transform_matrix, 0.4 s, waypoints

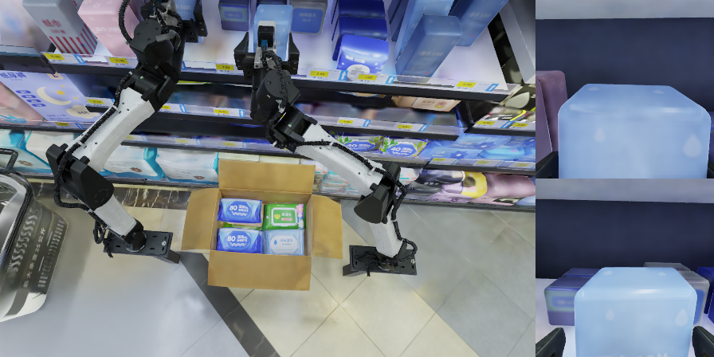R 400 7 492, 98 1 18, 0 -100 3, 93. L 501 230 498, 98 0 18, 0 -100 0, 93. Camera -149 -21 966, 39 1 -92, 7 -100 2
right matrix: -0.180 0.002 0.984 0.400 0.027 -1.000 0.007 0.007 0.983 0.027 0.180 0.492; gripper: 0.093
left matrix: -0.184 0.000 0.983 0.501 -0.004 -1.000 -0.001 0.230 0.983 -0.004 0.184 0.498; gripper: 0.093

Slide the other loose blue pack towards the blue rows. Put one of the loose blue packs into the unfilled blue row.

right matrix: -0.184 -0.002 0.983 0.416 0.022 -1.000 0.002 0.005 0.983 0.022 0.184 0.494; gripper: 0.094
left matrix: -0.177 -0.003 0.984 0.503 -0.010 -1.000 -0.005 0.229 0.984 -0.011 0.177 0.494; gripper: 0.094
